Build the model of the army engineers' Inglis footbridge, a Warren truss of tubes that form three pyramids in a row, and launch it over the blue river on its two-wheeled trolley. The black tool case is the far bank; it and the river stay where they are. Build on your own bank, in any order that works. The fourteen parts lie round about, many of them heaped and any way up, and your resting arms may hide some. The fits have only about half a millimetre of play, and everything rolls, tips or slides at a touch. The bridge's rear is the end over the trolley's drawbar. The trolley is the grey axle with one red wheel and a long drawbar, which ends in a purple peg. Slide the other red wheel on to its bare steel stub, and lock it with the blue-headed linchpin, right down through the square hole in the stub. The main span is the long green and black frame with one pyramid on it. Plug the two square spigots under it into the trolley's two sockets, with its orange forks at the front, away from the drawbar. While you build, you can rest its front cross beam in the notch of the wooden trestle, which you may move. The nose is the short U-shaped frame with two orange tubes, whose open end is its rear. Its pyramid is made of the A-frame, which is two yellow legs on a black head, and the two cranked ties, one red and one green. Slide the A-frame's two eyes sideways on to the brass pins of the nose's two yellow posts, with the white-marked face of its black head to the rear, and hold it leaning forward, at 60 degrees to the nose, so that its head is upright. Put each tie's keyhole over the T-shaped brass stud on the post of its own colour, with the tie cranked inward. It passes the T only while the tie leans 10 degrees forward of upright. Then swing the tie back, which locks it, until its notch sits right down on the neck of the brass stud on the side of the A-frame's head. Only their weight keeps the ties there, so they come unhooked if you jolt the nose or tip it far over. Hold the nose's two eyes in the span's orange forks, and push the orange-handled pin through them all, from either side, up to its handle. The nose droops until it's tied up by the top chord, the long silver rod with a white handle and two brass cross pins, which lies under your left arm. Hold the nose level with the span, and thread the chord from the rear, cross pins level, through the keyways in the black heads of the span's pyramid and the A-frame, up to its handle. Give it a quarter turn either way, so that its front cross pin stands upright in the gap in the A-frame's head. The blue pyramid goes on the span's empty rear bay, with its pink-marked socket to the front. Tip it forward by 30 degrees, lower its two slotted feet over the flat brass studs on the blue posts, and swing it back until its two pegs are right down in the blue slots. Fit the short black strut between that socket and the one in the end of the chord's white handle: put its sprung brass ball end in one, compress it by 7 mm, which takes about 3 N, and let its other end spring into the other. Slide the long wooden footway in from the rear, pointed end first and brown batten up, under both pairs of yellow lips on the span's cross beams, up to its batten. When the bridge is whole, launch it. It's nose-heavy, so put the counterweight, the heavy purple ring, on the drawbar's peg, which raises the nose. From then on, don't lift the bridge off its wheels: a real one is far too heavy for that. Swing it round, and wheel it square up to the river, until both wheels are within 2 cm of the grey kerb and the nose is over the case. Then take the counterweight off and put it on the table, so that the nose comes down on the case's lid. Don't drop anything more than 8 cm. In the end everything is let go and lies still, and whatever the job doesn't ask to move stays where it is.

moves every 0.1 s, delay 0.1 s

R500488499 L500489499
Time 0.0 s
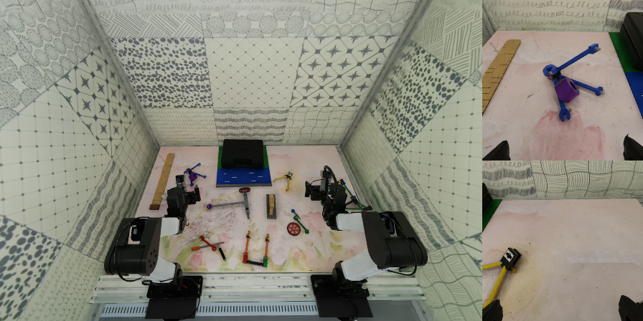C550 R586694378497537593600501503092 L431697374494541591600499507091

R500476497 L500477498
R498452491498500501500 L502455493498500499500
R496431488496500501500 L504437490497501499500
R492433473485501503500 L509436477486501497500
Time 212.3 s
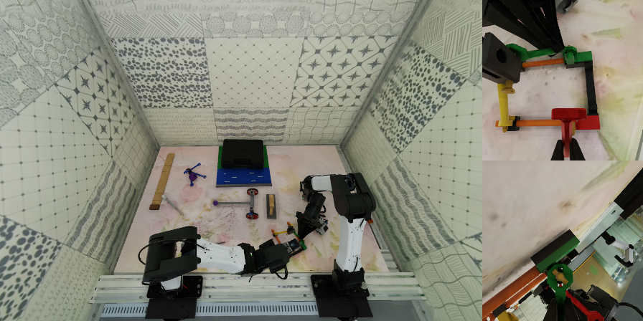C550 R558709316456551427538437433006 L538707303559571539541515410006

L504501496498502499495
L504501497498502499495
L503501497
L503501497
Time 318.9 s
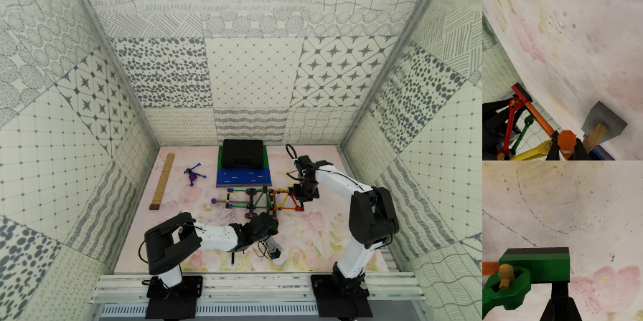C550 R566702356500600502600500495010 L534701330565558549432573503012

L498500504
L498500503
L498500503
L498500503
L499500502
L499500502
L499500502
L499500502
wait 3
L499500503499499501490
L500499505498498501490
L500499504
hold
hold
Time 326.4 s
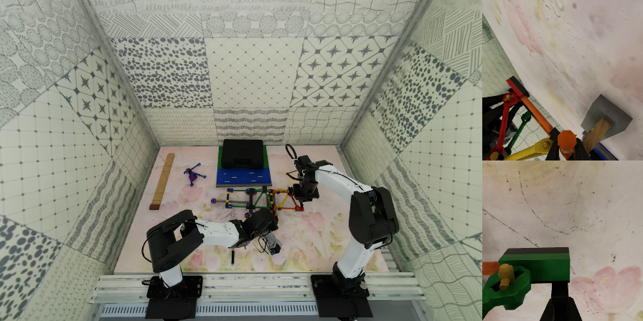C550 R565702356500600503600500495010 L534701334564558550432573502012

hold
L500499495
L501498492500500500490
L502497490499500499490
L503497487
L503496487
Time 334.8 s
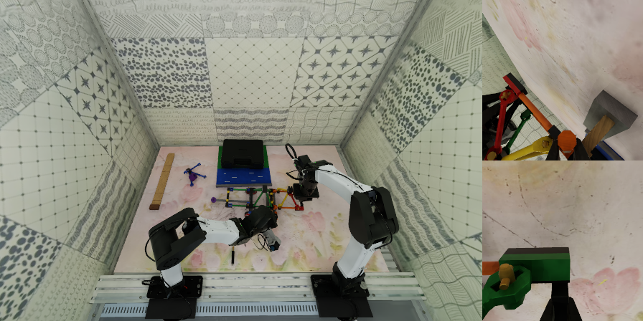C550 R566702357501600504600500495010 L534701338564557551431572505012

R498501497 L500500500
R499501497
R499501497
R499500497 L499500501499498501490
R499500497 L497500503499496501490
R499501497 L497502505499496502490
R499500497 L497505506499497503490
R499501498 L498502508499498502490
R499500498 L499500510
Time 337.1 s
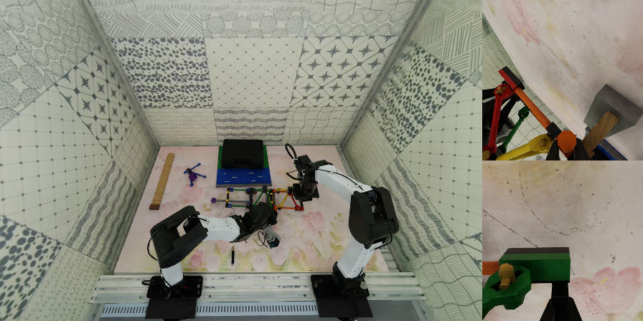C550 R565702357500600503600500495010 L534701341564557552431572505012

L500499508
L500500500500500500490
hold
L501500500
L501500499
L502500498
L502500498
L503500497
L503500496
L504500496
L504500496
L504500496
L504500496
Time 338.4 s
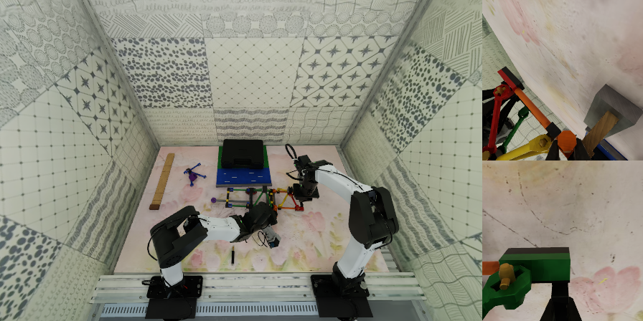C550 R565702357500600503600500495009 L534701341564557552431572505012

L504500496
L504500497
L503500497
L503500498
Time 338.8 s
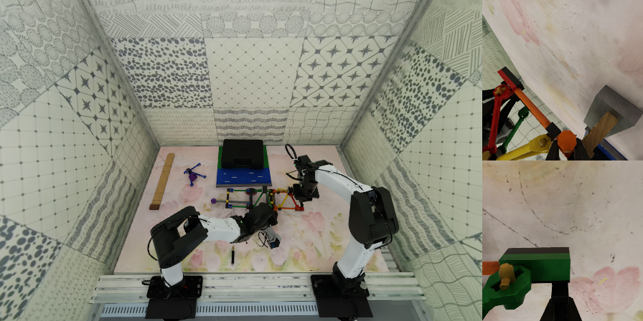C550 R565702357500600503600500496010 L535701340563557552431572504012

L503499498
L503500498
L503499498
L502499499
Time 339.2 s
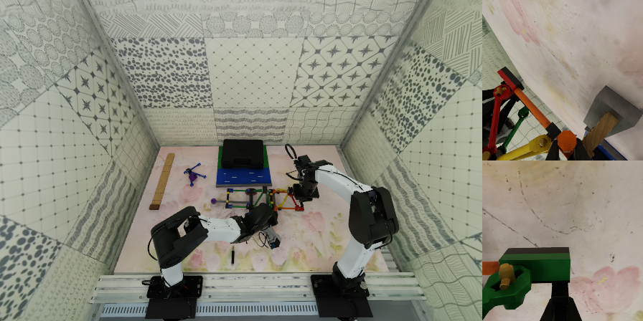C550 R566702356501600503600500496010 L535701340563557553431572504012

L502499499
L502499499
L502499500
L502499502
L502499504
L502499505
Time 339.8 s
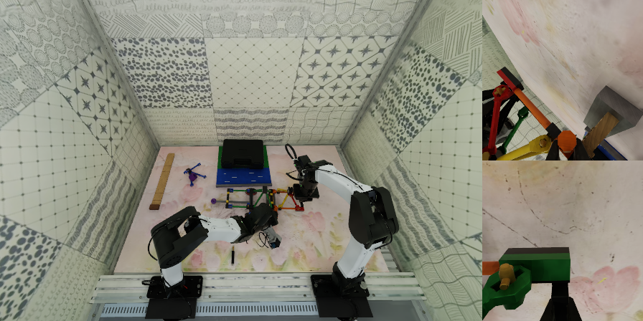C550 R566702356501600503600499496010 L535701340563558553431572504012

L502499505
L501499505
L501499505
L500500500500500500490
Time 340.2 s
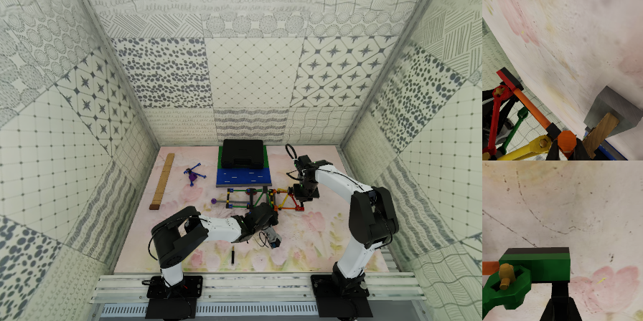C550 R566702356501600503600499496010 L535701340562558552430571504012

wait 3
L499499502
L499499503
L499498504
L499497506
L499497505
L499497505
L498497505
L499497505
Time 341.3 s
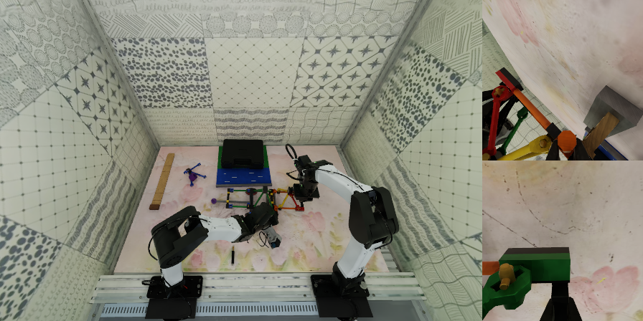C550 R566702356501600503600499496010 L535701340562558552430571504012

L499497505
L499497505
L499497505
L499497505
L498497502
L498497499
L497497498
L497497499500501499514
L497497499500501499512
L497497499500501499510
R500500503 L502497493499503498500
R500500503 L504497491499504498500
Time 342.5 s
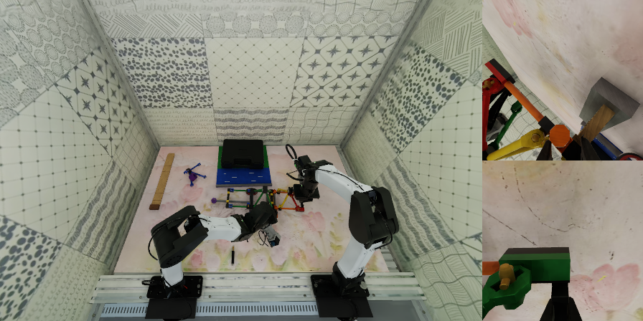C550 R566702356501600502600499495010 L533701342559559555429570503023

R499500503 L504497491499504498500
R499500503 L503497492499504498500
R499500503 L502497494499503498500
R500500503 L502497495499503498500
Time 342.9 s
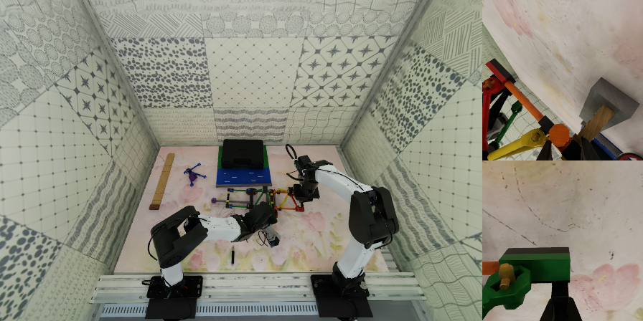C550 R566702356501600502600499495010 L533701342560558555429570503023

R499500503 L503497496499503499500
R499500503 L503498498
R499500502 L502497499
R500500502 L502497500
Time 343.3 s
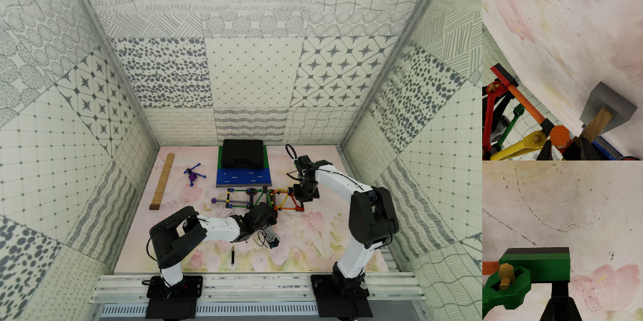C550 R566702356501600502600499495010 L534701341562559552430571503023

R500500502 L501497501
L501497501
L501498501
L501498501
L501498502
L501498502
L501498501
L502498501
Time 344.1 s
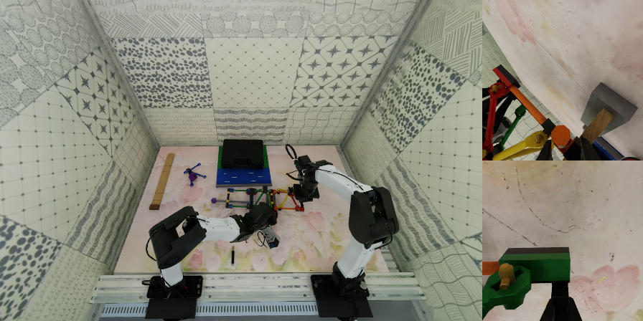C550 R566702356501600502600500496010 L534701340562559552429571504023

L501498501
L501498501
L501498501
L501498501
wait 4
L501499489500502499500
L501498479500504499500
L483483475497504502500
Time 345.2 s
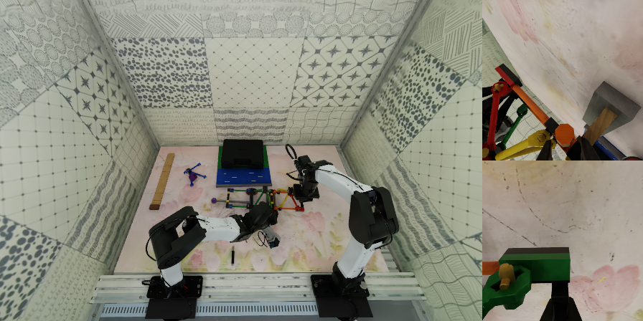C550 R566702356501600502600500496010 L534699339563558552430572505023

L464472474493503505500
L443459480487499507500
L431459483482497510500
L417480489474492514500
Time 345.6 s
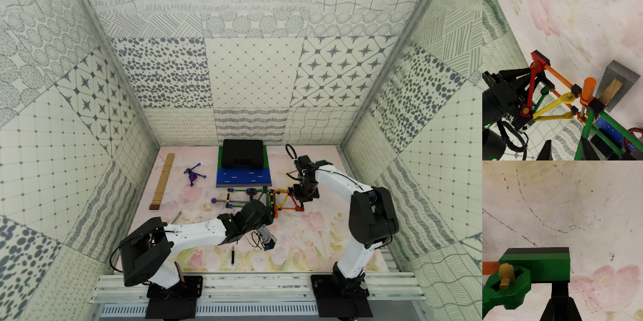C550 R566702356500600502600500496010 L523680334565558550432573504023

L411496492469489516500
L405516493464483515505
L403527491460479512505
L405528482458475507505
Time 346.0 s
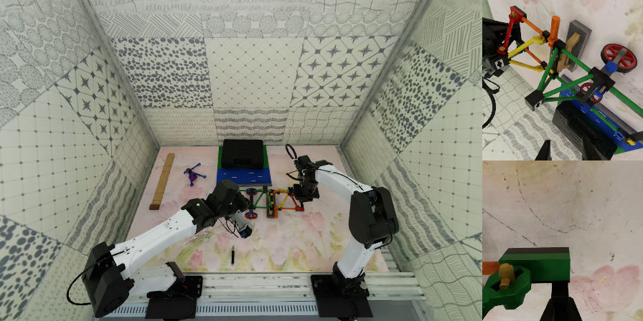C550 R566702356500600502600500496010 L494673339550574546428565474028

L410523475458473501500
L420516464460471495500
L428512457463469490500
L440511453466468487500
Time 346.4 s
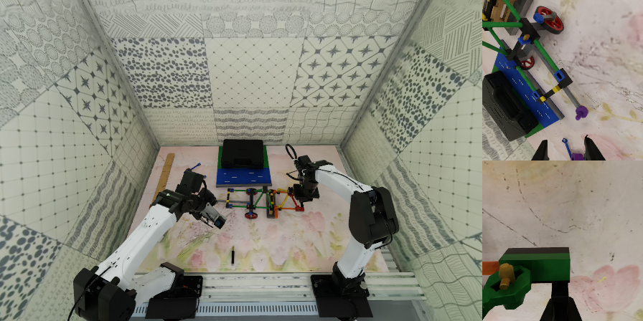C550 R566702356500600502600500496010 L463676337537586535447550432029

L447510454469466484500
L456510456472465482505
L461511459475463480505
L468512462478462479500
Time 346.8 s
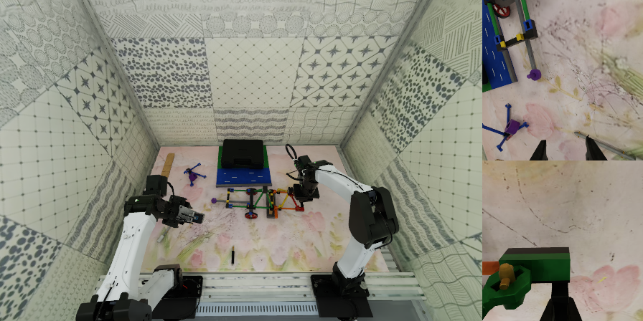C550 R566702356500600502600500496010 L442675328534588534487540409034

L471512465481462478500
L475513468485461477500
L476513472488460476500
L477519475492460475500
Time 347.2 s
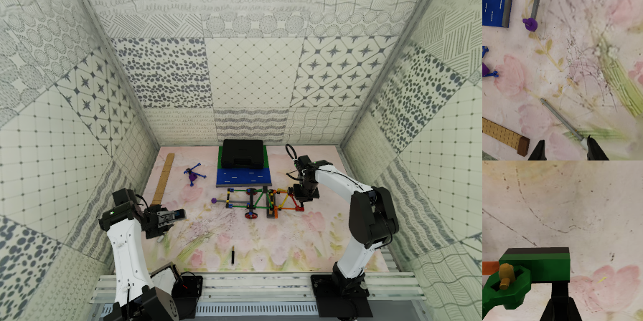C550 R566702356500600502600500496010 L427677321529587541535530411034

L476522480494461474500
L474535483498461473505
L471544488501462472505
L468558493504466472500
